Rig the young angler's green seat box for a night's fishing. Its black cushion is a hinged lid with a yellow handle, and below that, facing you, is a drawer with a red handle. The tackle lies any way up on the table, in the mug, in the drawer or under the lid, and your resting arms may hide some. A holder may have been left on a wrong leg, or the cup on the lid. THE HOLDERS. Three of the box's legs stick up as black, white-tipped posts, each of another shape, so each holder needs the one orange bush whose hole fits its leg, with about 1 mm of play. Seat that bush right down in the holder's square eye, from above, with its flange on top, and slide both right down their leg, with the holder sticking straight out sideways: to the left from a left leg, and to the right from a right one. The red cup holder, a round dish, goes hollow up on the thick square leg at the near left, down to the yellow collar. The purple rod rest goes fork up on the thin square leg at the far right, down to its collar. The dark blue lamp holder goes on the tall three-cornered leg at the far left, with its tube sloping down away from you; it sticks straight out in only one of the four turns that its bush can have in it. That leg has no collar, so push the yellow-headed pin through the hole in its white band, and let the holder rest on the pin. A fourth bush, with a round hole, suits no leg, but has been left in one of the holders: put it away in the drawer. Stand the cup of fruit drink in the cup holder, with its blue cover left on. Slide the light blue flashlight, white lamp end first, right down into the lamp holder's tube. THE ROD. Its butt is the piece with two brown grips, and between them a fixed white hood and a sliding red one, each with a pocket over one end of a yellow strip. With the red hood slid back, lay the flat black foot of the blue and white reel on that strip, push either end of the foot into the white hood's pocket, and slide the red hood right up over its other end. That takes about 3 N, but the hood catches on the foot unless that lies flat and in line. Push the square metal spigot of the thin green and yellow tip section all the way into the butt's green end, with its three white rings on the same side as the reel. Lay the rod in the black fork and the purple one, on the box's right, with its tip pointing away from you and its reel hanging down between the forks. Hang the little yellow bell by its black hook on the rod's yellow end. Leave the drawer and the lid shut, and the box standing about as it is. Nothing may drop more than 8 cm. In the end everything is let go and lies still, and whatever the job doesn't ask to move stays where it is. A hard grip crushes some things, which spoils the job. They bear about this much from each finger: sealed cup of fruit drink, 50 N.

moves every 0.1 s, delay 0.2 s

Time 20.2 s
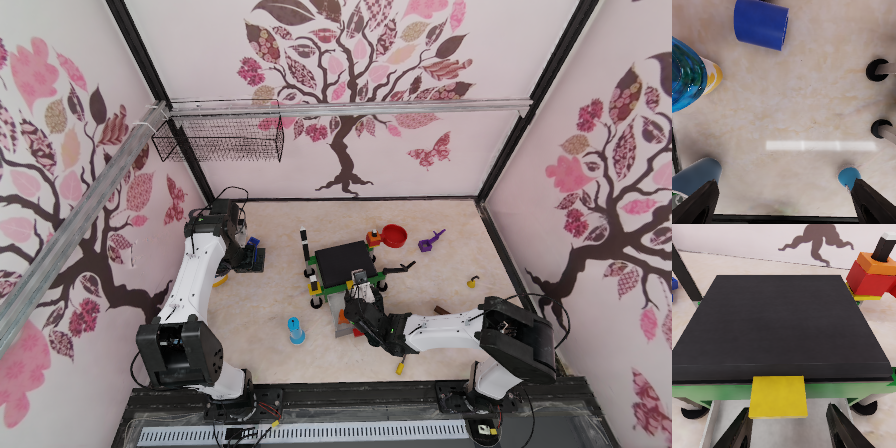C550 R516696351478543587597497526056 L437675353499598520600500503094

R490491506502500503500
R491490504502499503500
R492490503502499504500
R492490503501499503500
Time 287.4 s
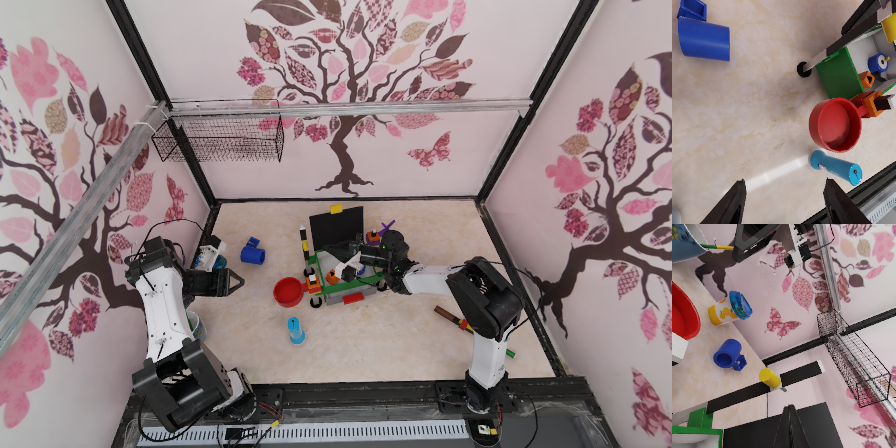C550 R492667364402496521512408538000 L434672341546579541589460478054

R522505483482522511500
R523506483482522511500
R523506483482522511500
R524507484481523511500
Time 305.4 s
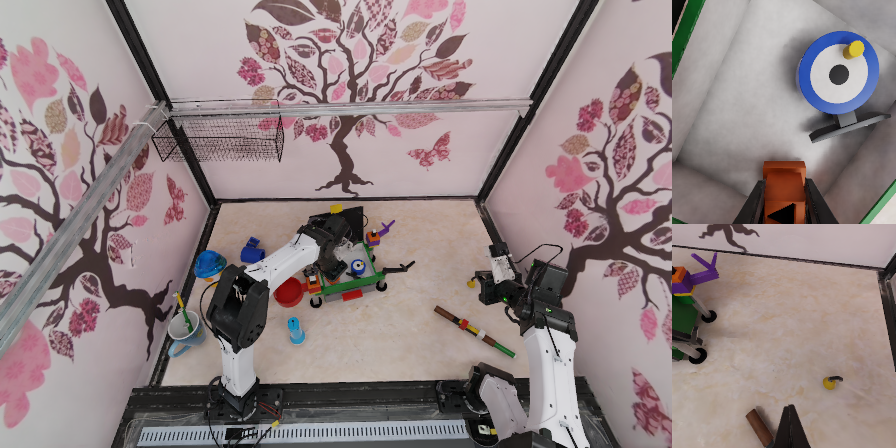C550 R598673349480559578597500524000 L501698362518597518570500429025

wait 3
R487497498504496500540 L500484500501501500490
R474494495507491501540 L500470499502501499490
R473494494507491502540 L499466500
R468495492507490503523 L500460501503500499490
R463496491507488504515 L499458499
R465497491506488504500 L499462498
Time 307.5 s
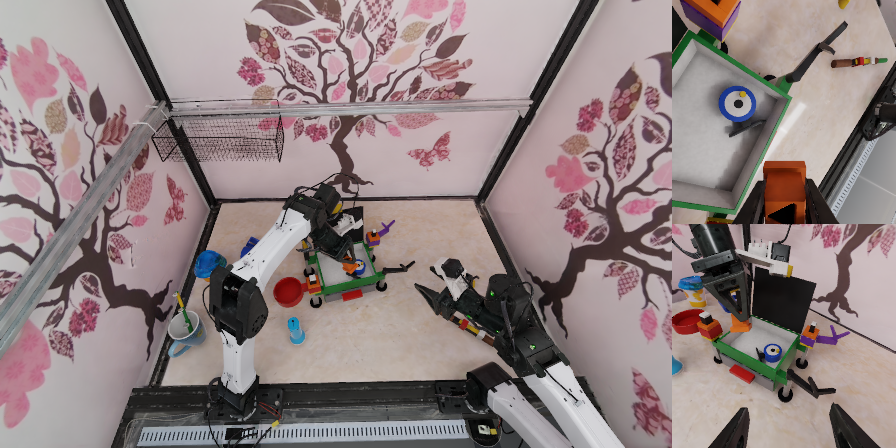C550 R554657337436529571571487569060 L513670357557582493560452436026

R475493499507494503500 L522475493488501479490
R483494500506497503500 L516479495491501483490
R488500506504499502500 L514481495492501484490
R491505510 L512483495491501485490
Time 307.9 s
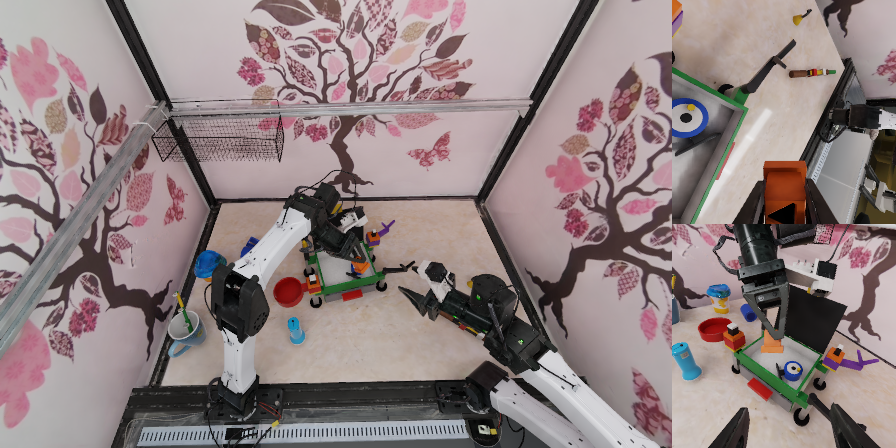C550 R544655336428525565563484576060 L518665354570569483550435443026

R491508511 L511483495491500486490
R491508509500501500500 L510482496493500487490
R492506507 L509483496494501488490
R495505505 L507483497496501489490
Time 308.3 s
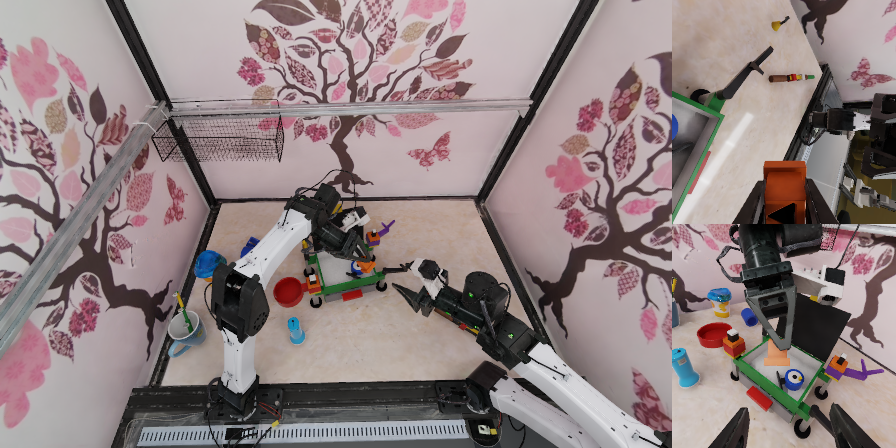C550 R540655338427523564562482576060 L522663353578559478542425449026

R498504503 L508482497496501489490
R499502501 L509483497495500489490
R499504500 L509483497495500489490
R499505500 L507484497496500490490
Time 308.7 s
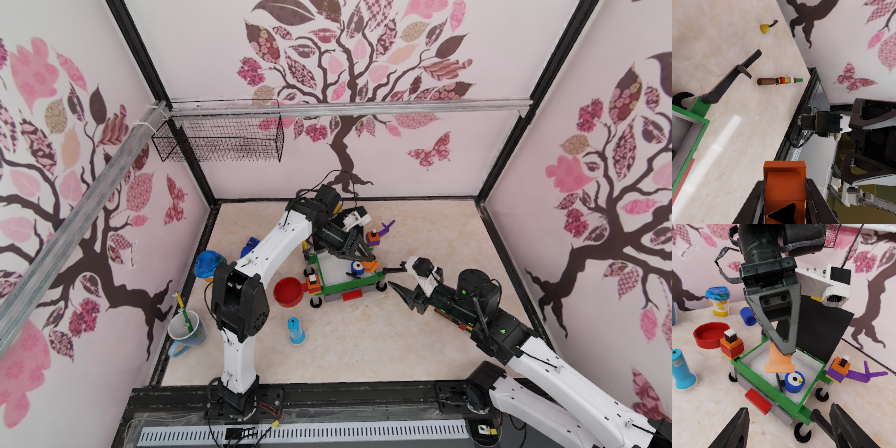C550 R538656340427523565562482576060 L524661352581554476538421452026

R500505500 L506483497499501492490
R500505500 L504482497500501493490
R500503500 L503482496501502494490
L502483496501502494490
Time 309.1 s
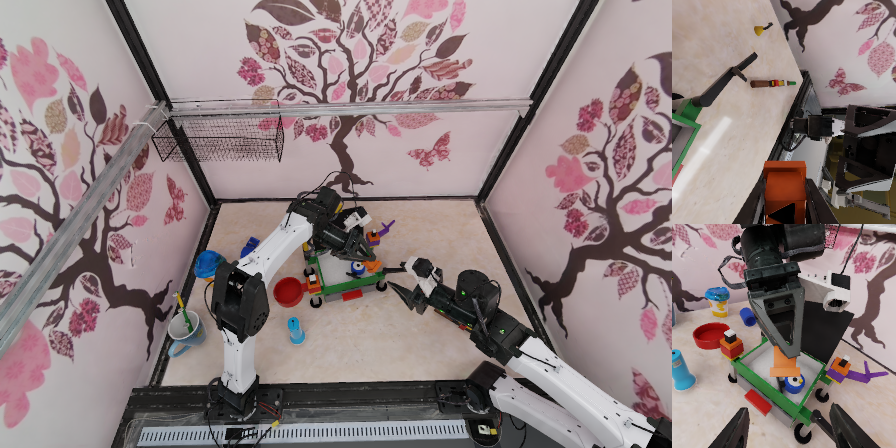C550 R538656340427523565562482576060 L525662353584549474536417458026

L502483496501502494490
L501484497502501495490
L501486498502501496490
L501488499502501497490
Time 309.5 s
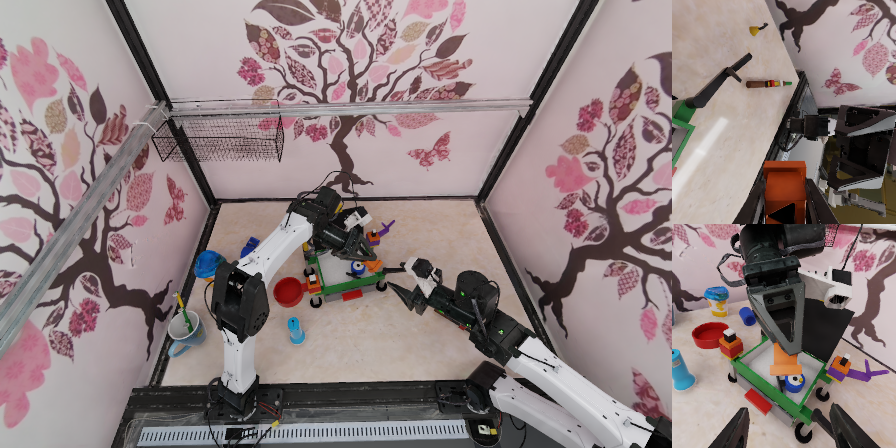C550 R538657340428523565563482576060 L525661352584547473534416458026

L500492499
L500496500
hold
hold
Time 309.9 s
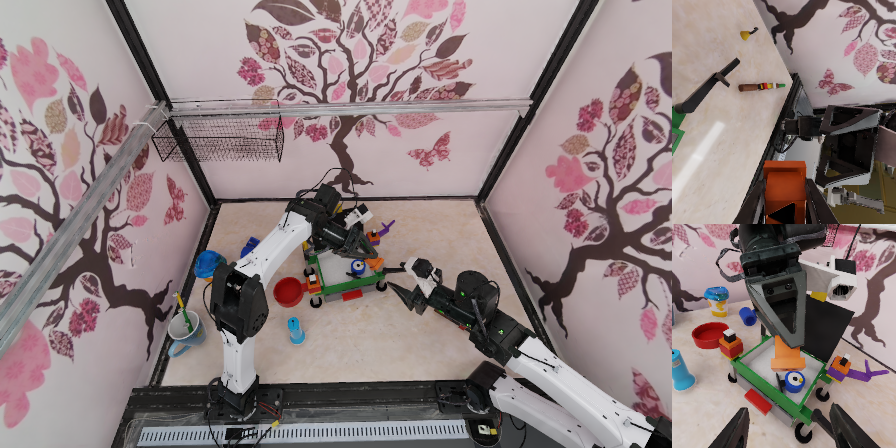C550 R538657340428523565563483576060 L526657352586544473530415457026

hold
R492498507
R485497513501499500500
R485496514
R486495515
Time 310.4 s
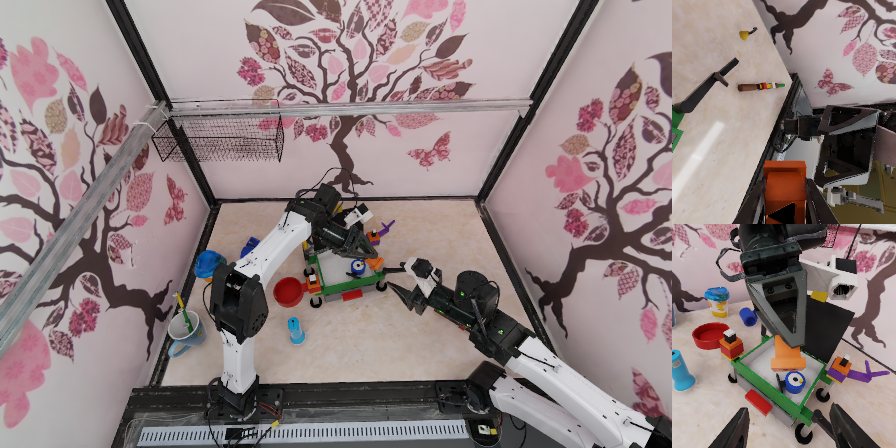C550 R537657340427523565562482576060 L526657352586544473530415457026

R488489513504501502500
R488485513505501503500
R489487513504501503500
R491486512504501503500
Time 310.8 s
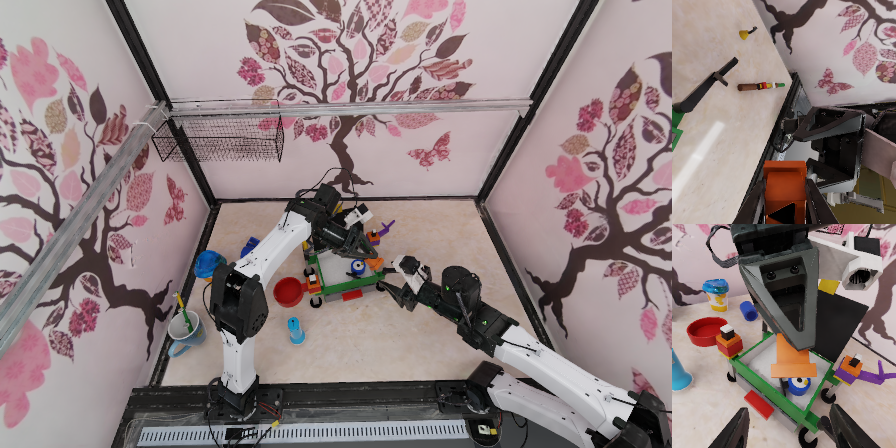C550 R533662344427527563561483577060 L526657352586544473530415457026

R492485510504501503500
R492486510504500502500
R492487510503500502500
R492488510503501502500
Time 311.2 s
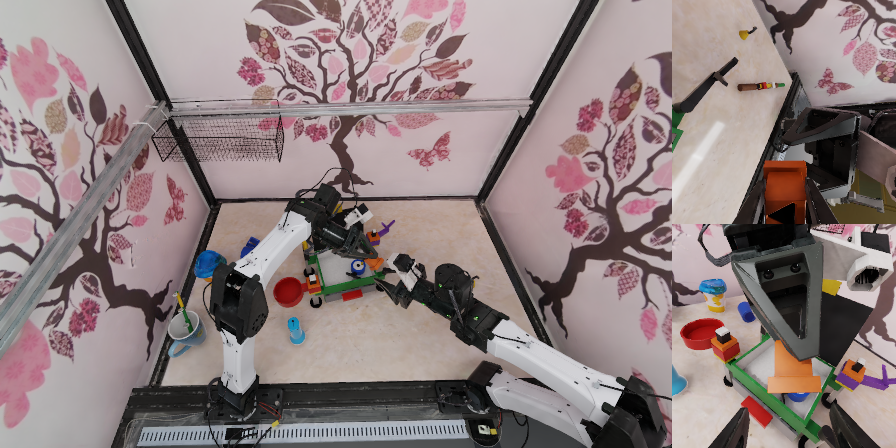C550 R530663346428526564562482577060 L526657352586544473530415457026

R494488507503500502500
R496487506503500502500
R497486505503500502500
R497487505502500502500
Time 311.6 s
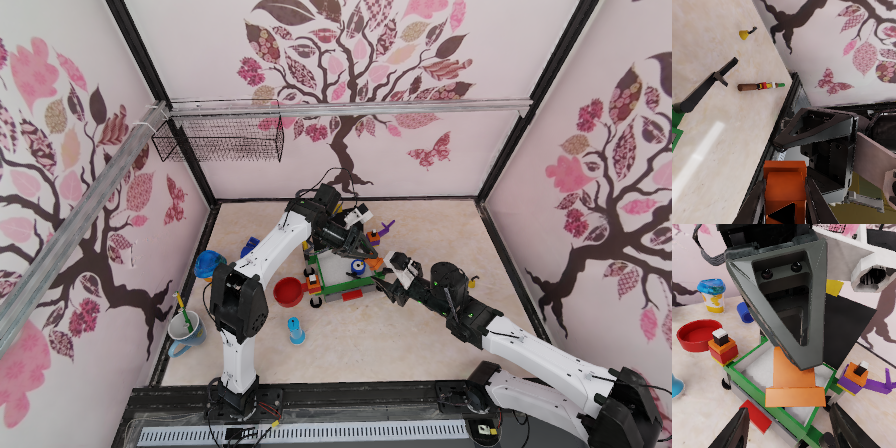C550 R529663347428526564562482577060 L526657352586544473530415457026

R498488504
R498487504
R498490503
R499494502
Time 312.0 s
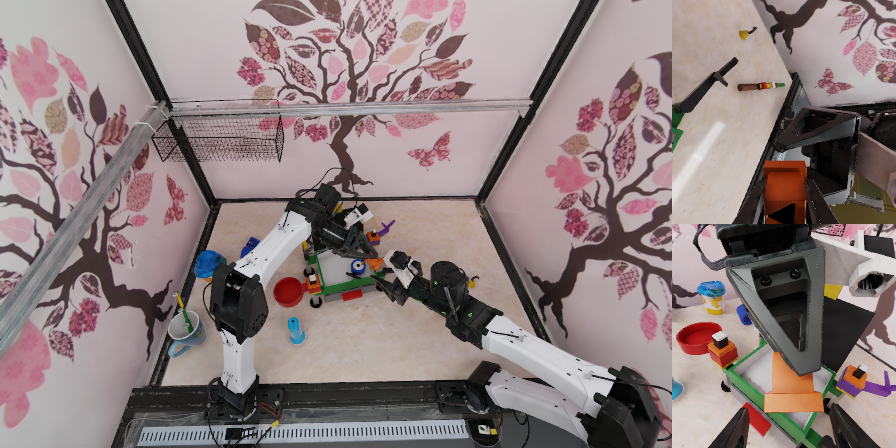C550 R529662348428525564562482577060 L526657352586544473530415457026

hold
hold
hold
R500501500500500500460
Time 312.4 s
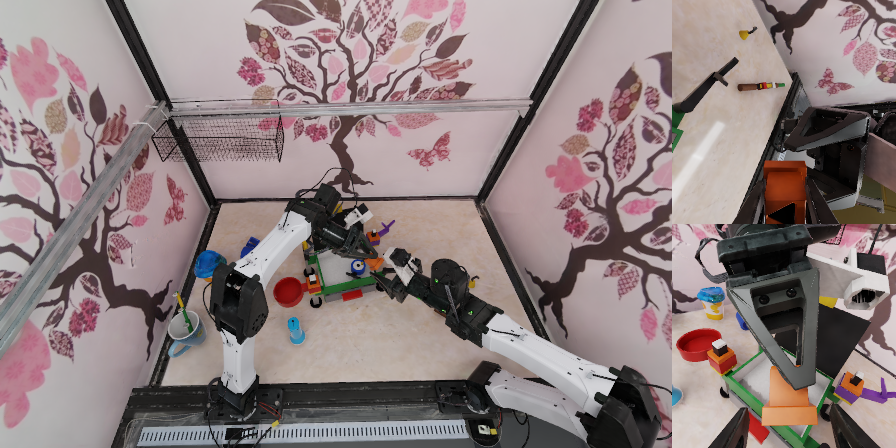C550 R528660348427523565562482576060 L526657352586544473530415457026

R500501500500500500460
R500501500500500500460
R500501500500501500467
R500501500500501500467
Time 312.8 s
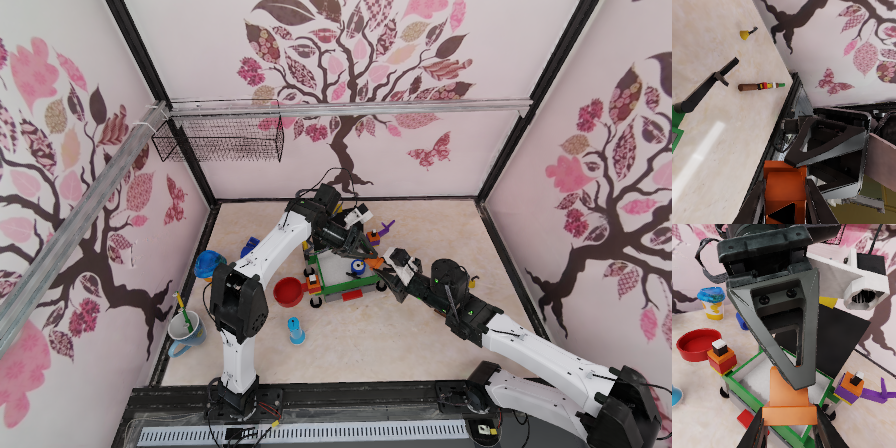C550 R528660348427523565562482576034 L526657352586544473530415456026

R500501501500500500467
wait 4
L500500500500500500530
L500500500500500500530
L501500499500500500524
L500501500
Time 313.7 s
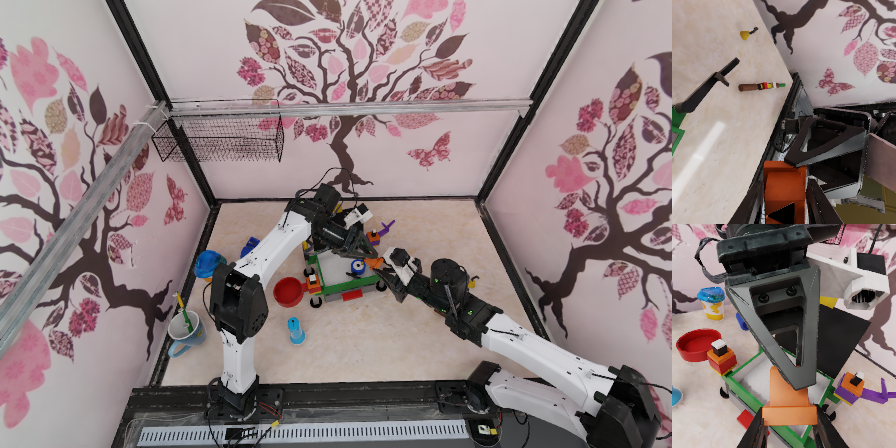C550 R528660349427523565562482576034 L526657352586544473530415456041

L500500500
L500500500
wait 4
L490497504
L479493509499500501500
L467487507499498502500
L459485502498496503500
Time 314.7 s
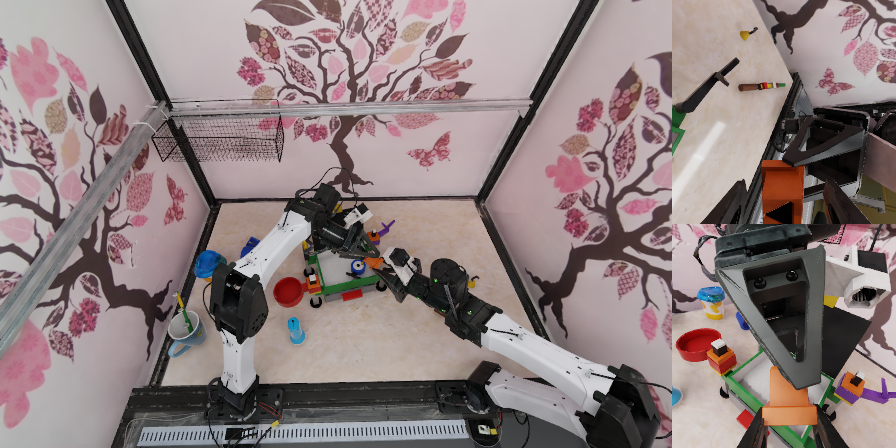C550 R528660349427523565562482576033 L525656352586544474530415456054

L463487492496497503500
L462488485494494505527
L458487480493490506527
L463488480494490506514
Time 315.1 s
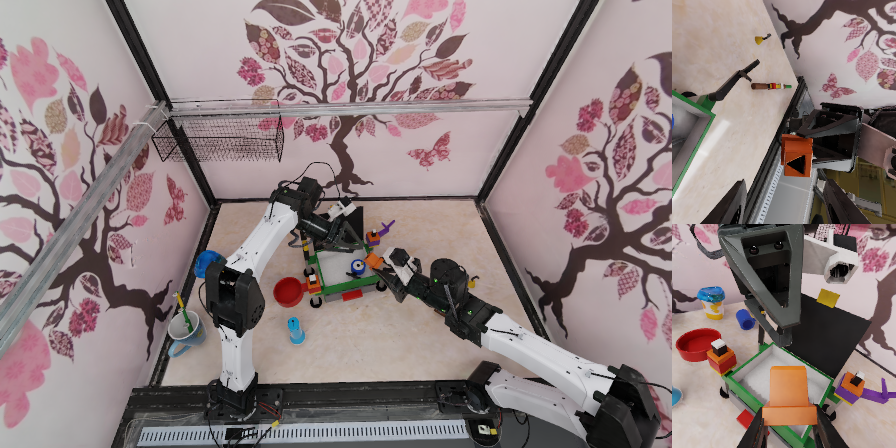C550 R528660349427523565562482576033 L514655357586546477535415460060

L461493480491487508500
L461499482488485509500
L465503485487487508500
L462503486487485509500
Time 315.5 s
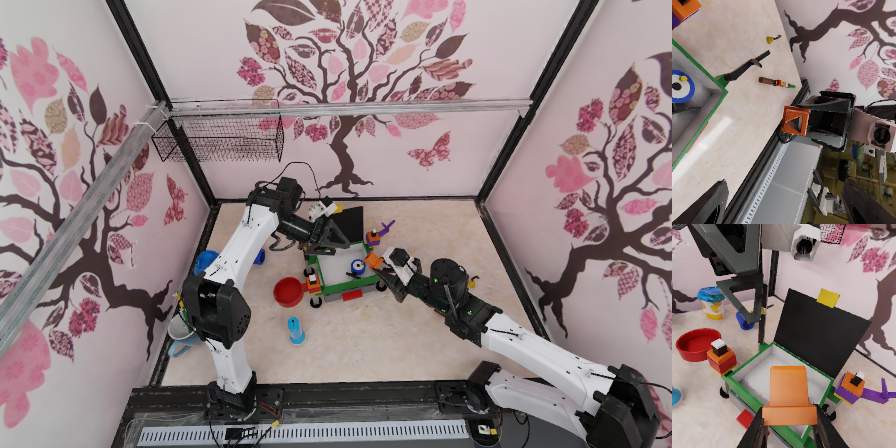C550 R528660349427523565562482576033 L503651353585550485543416467080

L460503485486484509500
L467504484488487508500
L466506489487486509500
L466511494486484510500
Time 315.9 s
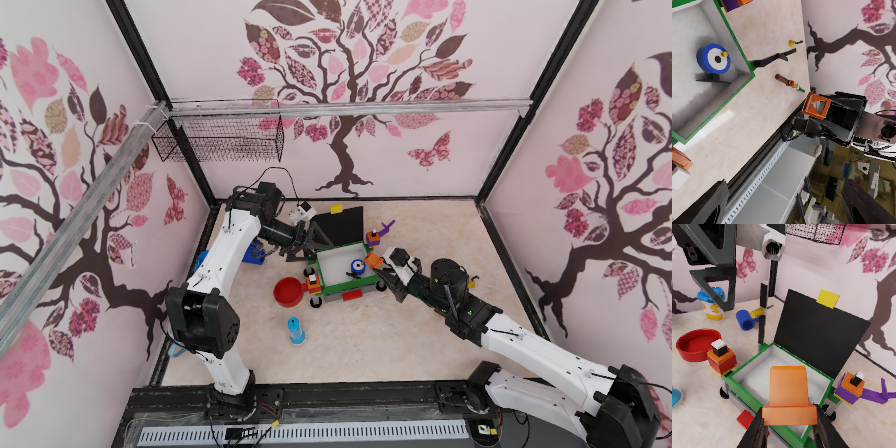C550 R528660349427523565562482576033 L492652351583555493553417484080

L463520503483481511500
L462524508482479512500
L465526512483479512500
L466529515482479512500
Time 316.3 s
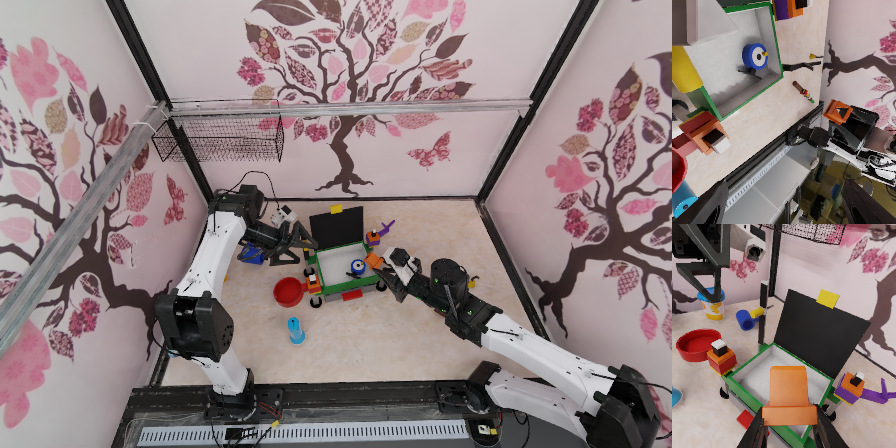C550 R528660349427523565562482576033 L482655353579562500562421501080

L476525511485484509500
L476528513485484509500
L474528516486483509500
L476525514487485508500
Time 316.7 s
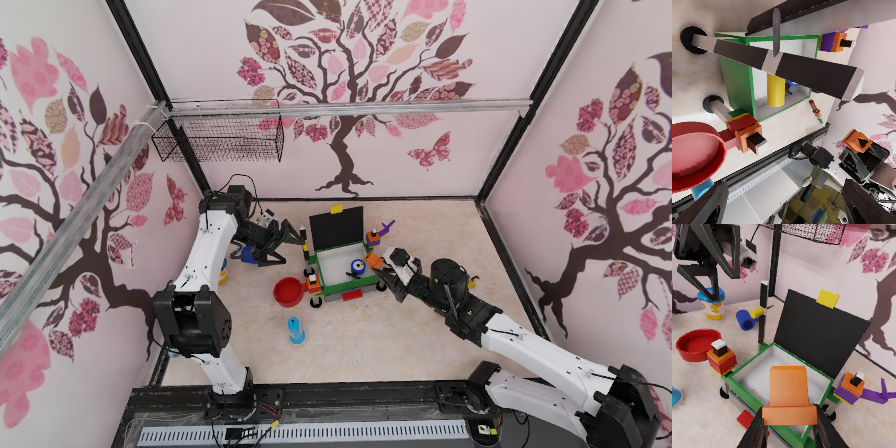C550 R528660349427523565562482576033 L473660359572570506567429522080

L473527516487483509500
L472527518486482509500
L476521515489485508500
L473523517488483509500
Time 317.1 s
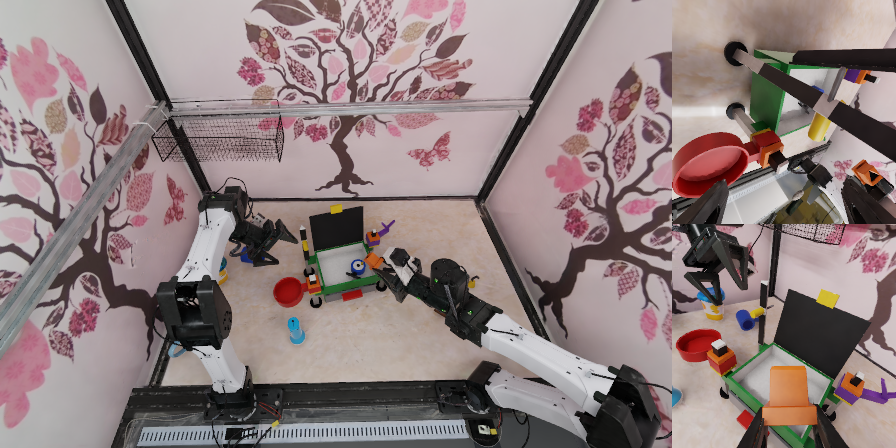C550 R528660349427523565562482576033 L466668364565575508568438539080

L472524518488482510500
L475520515489484508500
L472522516488483509500
L470524517487481510500
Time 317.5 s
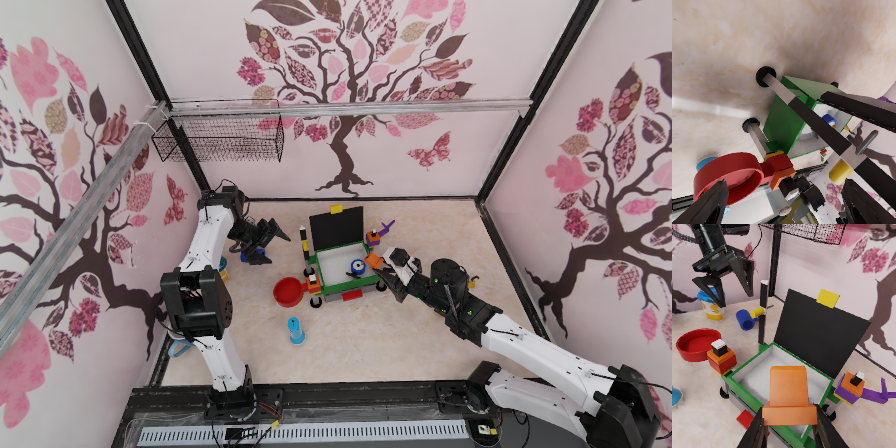C550 R528660349427523565562482576033 L459674371558581510565447555080

L474520514489484509500
L472523512487482509500
L469524511485481510500
L465526513483478511500
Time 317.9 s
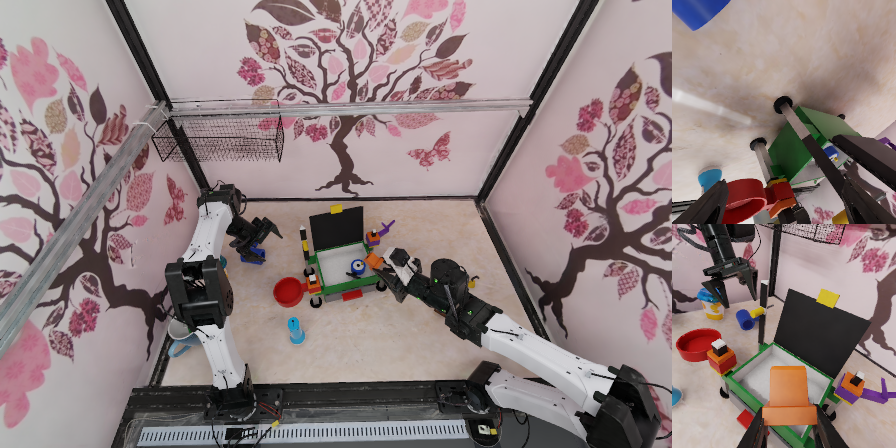C550 R528660349427523565562482576033 L453680376550586510560457567080

L463529512481477512500
L463529510480476512500
L464528508481477512500
L473520501484482509500
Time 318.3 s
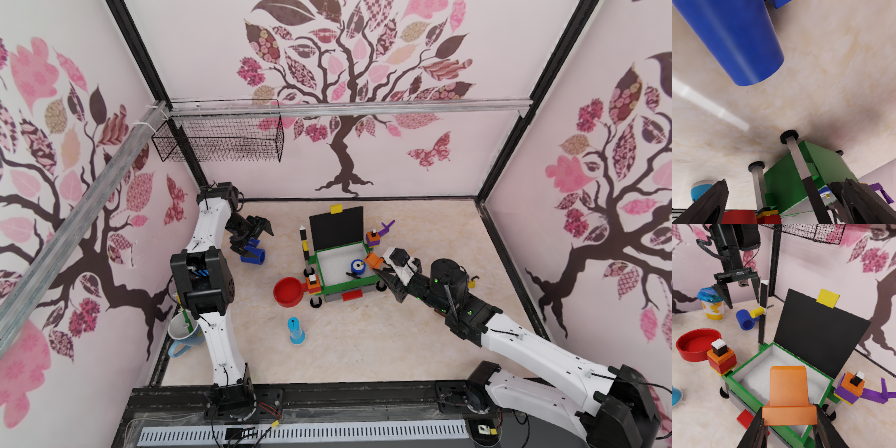C550 R528660349427523565562482576033 L443688385539592509548471583080

L476518498485484508500
L478515496486485508500
L480515497487487507500
L481515496487487506500
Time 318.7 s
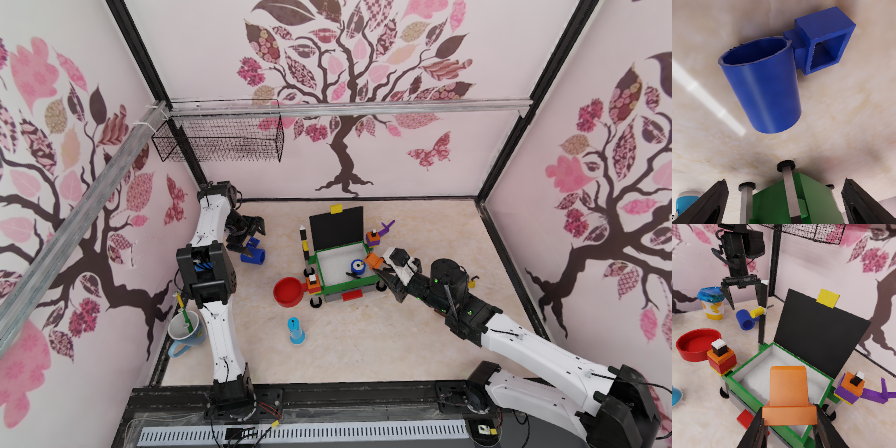C550 R528660349427523565562482576033 L436694390531595506537482591080

L484513494488488505500
L486511494489489504500
L489508490489491503500
L492509490491493502500
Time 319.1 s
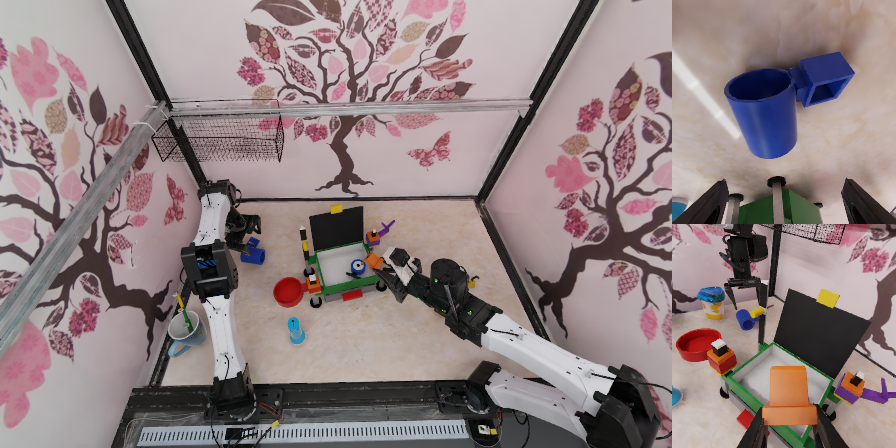C550 R528660349427523565562482576033 L431697394526597504527489596080

L494511489491494502500
L495513489492495502500
L495516491492495502500
L495516491493496502500
